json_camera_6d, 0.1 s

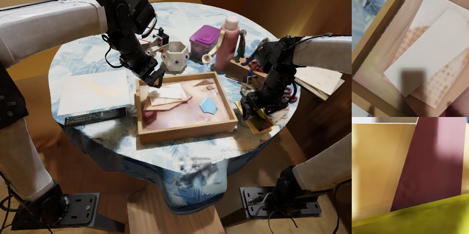R 273 -6 599, -1 61 79, 96 -21 18, 80. L -89 -129 575, 21 35 91, 71 59 -39, 95. Camera 547, 2 -58 -81
{"right": {"position": [0.273, -0.006, 0.599], "rotation": [-0.270, -0.766, 0.584, 0.963, -0.205, 0.175], "gripper": 0.080}, "left": {"position": [-0.089, -0.129, 0.575], "rotation": [0.671, -0.729, 0.132, 0.712, 0.585, -0.388], "gripper": 0.095}}

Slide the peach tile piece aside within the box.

{"right": {"position": [0.274, -0.003, 0.613], "rotation": [-0.276, -0.786, 0.553, 0.961, -0.217, 0.171], "gripper": 0.040}, "left": {"position": [-0.046, -0.133, 0.595], "rotation": [0.740, -0.671, 0.047, 0.616, 0.648, -0.447], "gripper": 0.095}}
